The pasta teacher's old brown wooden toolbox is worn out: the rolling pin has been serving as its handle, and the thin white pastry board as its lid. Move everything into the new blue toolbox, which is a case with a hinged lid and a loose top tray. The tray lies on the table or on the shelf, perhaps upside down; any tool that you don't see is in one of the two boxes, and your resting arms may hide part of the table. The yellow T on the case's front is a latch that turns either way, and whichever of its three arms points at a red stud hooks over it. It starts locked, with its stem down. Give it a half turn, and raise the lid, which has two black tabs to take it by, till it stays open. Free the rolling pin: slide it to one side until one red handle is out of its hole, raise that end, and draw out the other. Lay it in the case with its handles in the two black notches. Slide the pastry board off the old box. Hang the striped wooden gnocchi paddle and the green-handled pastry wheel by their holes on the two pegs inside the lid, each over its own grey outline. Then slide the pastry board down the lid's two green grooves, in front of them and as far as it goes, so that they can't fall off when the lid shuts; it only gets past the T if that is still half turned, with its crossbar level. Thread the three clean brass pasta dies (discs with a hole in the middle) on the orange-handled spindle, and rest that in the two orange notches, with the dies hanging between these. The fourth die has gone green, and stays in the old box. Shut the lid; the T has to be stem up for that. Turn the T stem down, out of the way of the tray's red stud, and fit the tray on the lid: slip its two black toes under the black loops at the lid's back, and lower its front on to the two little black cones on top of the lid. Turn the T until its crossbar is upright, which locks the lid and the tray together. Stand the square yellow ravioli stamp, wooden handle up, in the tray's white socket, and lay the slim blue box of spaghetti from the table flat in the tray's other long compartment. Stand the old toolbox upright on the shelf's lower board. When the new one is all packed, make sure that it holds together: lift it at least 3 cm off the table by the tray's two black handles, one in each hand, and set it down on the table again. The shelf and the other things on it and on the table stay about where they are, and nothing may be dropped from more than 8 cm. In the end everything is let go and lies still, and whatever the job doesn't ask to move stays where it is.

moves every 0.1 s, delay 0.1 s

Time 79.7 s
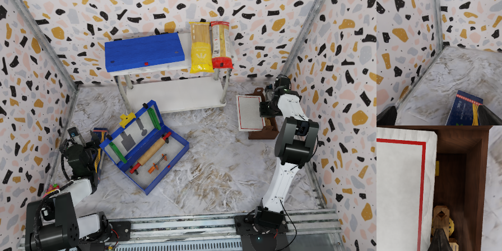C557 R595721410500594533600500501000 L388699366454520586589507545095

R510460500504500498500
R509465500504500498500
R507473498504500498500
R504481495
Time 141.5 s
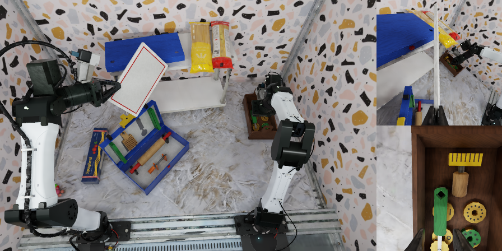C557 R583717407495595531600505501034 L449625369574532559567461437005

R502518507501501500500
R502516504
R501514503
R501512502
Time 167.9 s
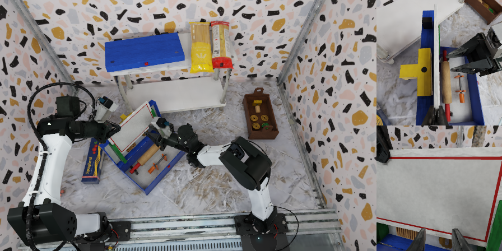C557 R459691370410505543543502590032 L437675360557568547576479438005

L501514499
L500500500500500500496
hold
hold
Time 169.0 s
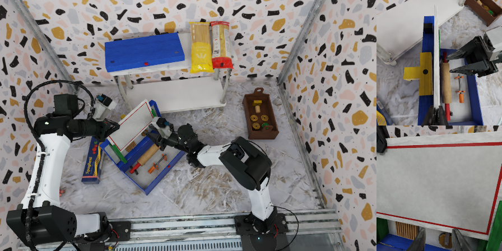C557 R459691370410505543543502590032 L437671360556568548576481438005

L500505499496501501496
L500505499497501500496
L500506499497500500496
L500506499
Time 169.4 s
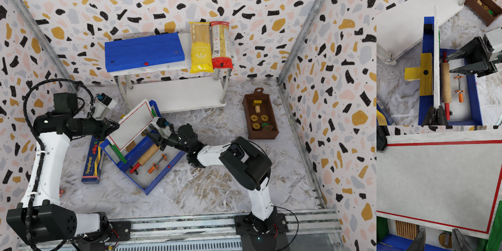C557 R459691370410505543543502590032 L437671360556568547576480438005

L500507500
L500509500
L501512500498500501496
L502513500
L502516499
L502513499
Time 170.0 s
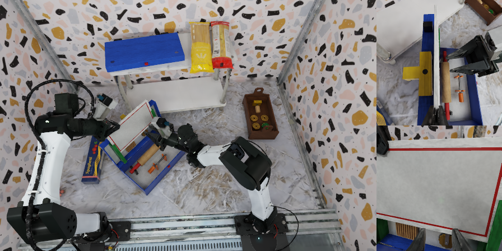C557 R459691370410505543543502590032 L437673360556569546576479439005

L502512499
L502511498
L502510498
L502510498
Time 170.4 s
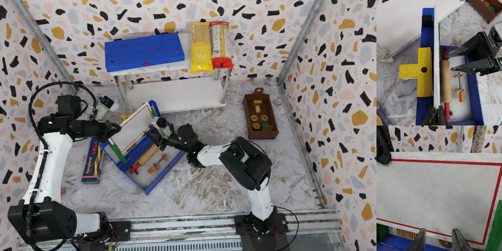C557 R459691370410505543543502590032 L437676360556569545576478439005

L503510497500500501496
L503510497
L502508497
L502506498
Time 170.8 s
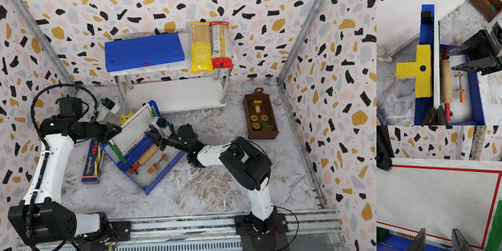C557 R459691370410505543543502590032 L438677360556569545576479439005

L502505498
L502505498
L502505498
L501504498
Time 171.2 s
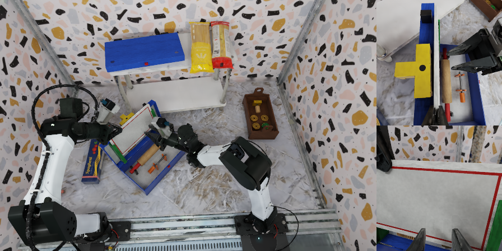C557 R459691370410505543543502590032 L438678360556569545576479438005

L501502498
hold
hold
hold
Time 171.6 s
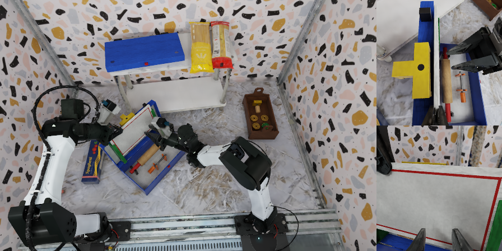C557 R459691370410505543543502590032 L438679360556569546576480438005

hold
R511506503494504498515 L499500499499500499514
R522513507488509496515 L498500500499500499507
R535515509483513494508 L498500500
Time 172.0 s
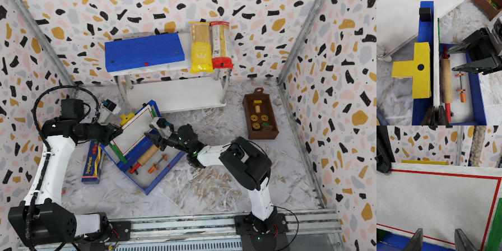C557 R460695370411509544544505589046 L438679359556569545576479438014

R544505513482516495500 L497500501
R537494511487514498500 L497500501
R538495511487514498500 L496500502
R540503509484515497500 L496500502
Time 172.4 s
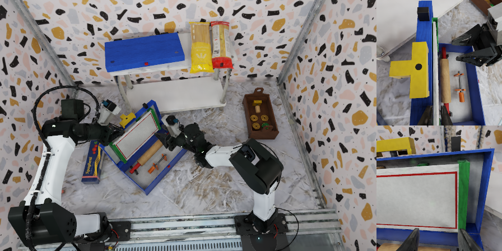C557 R472697374418521553557515581046 L439679359556569545576478438011

R534505507486513497500 L496500502
R538503508486514497500 L498500502
R540502508485515497500 L498500502
R535502506487513498500 L498500502
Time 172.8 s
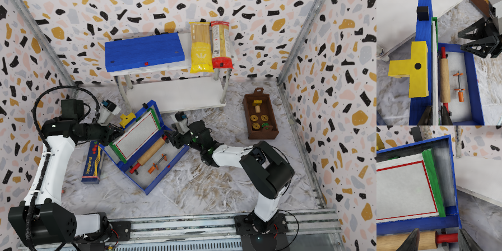C557 R482700377427533560567522570046 L439679359557569545576478438011

R538501507487514498500 L498499501
R540504506485515498500 L498497501499500501500
R535503504487513498500 L499497501
R538502505487515498500 L499495500
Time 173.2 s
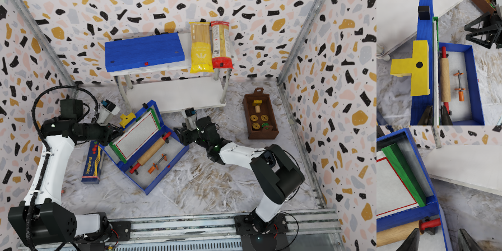C557 R492701380435542564576528559046 L438678359556569544576478438011

R540502504486516498500 L499494499
R534500504489513499500 L499495499
R538498506489515499500 L496492498499500500500
R539496507488516499500 L494491497
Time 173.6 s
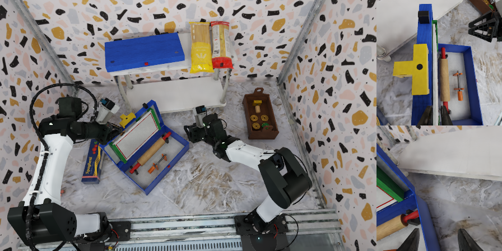C557 R503704382446552566584532544046 L438676359556570544576478438011

R531493506491513499500 L495493497
R534490508491515500500 L496491495498501502500
R537490508490516500500 L496491493497501503500
R532490508492514500500 L496492494498500503500
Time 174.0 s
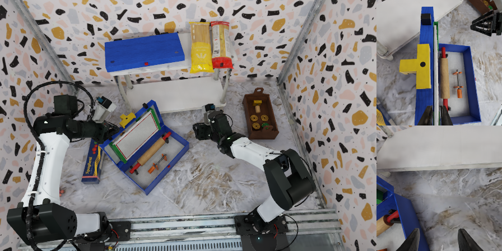C557 R515707385457563565590534526046 L436672358556570544576478438011

R535489509492516500500 L494495493498499505500
R537490508491516500500 L494498493497498507500
R530489507493514500500 L494498495498498507500
R535490509492515499500 L500506493499498511500
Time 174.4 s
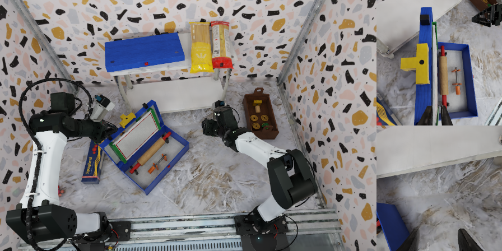C557 R524707388467569564593535511046 L435670357554572543576479439011

R537493508490516499500 L506516489498497515500
R530494506492513499500 L507515489498498513500
R537499507490516499500 L507520488498496513500
R538506504487517498500 L506525490497495514500
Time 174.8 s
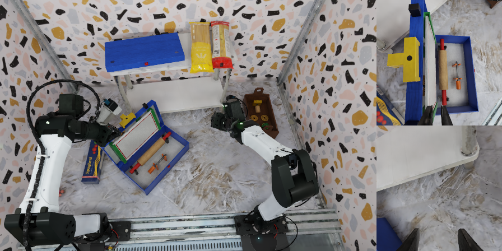C557 R535705392477574563594535493046 L438672353547578541577487438011

R531505504489514498500 L506524491497495512500
R536503505489516498500 L508525491498496512500
R539504504487517498500 L508526492499495512500
R533502504489515498500 L507523493499496511500
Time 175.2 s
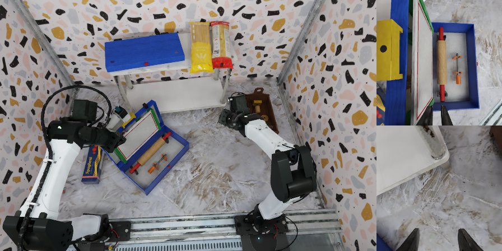C557 R544707394486580558592532478046 L443679349540584537578490438011

R537504504488516498500 L507525493499495510500
R539505501487517498500 L508527494499494510500
R532504501489514498500 L507524494500495509500
R538504501488517498500 L508526494500495508500
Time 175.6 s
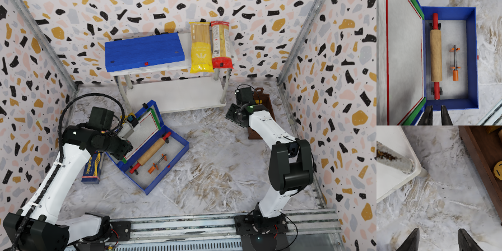C557 R555708398495586551588528461046 L448688345533589532577494437011

R539504500487517498500 L508528495500495508500
R532503501489515498500 L507524495501496506500
R537504499487516497500 L508525495500496506500
R539505497485518497500 L508527495501495506500
